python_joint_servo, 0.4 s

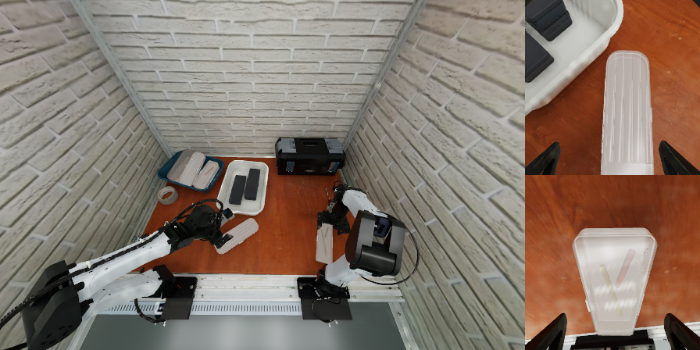R joints -17 94 60 -67 0 -2, 218 -371 66, -20 5 -98, -26 -97 0, 88. L joints -39 65 32 -20 8 11, 211 104 94, 36 -48 -80, -80 -60 1, 93. Camera -47 -57 800, 63 0 -78, 0 -100 1
right.servo_j([-0.294, 1.634, 1.040, -1.164, 0.000, -0.033])
right.gripper.move(0.088)
left.servo_j([-0.678, 1.131, 0.559, -0.356, 0.141, 0.194])
left.gripper.move(0.093)

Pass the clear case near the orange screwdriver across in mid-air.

left.servo_j([-0.795, 1.164, 0.461, -0.218, 0.095, 0.134])
